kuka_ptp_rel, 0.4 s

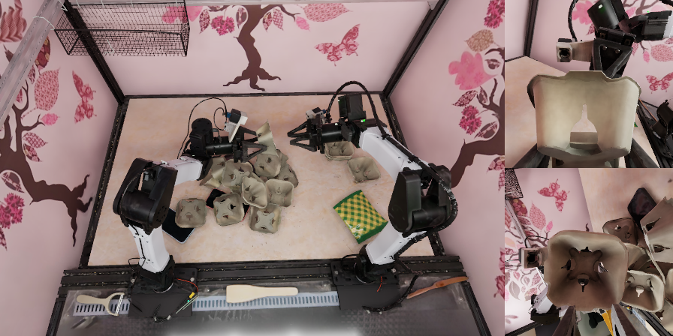R joints 8 98 74 -29 -67 50, 363 -100 223, 10 94 -32, -23 -29 -93, 30. L joints -21 109 56 49 63 -19, 365 -1 201, 9 -99 -4, -92 -10 38, 61. Camera -126 47 917, 49 -2 -87, -4 -100 0

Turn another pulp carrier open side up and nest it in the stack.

R: GRIP(28.9)
L: PTP_REL {A1 0.04, A2 1.58, A3 -0.60, A4 3.23, A5 0.13, A6 -1.02}
L: GRIP(57.4)
